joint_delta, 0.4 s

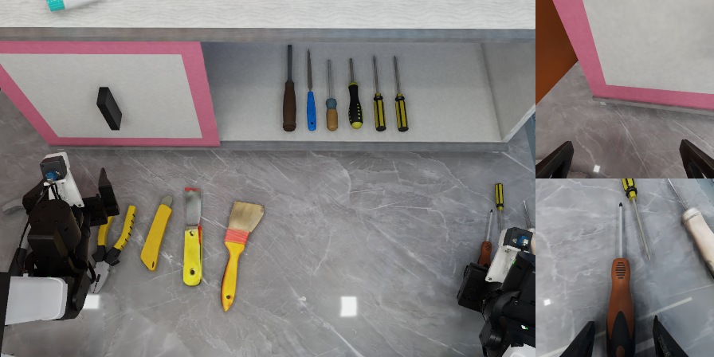R joints -22 49 8 -9 -1 -2, 206 -383 15, 57 -22 -79, -34 -94 1, 53. L joints -1 90 15 58 -13 -2, 361 339 84, 92 22 -34, 20 -98 -7, 96. Camera -1 -9 879, 42 1 -91, 0 -100 -1

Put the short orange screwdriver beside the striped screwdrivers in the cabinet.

R497494499504490496501
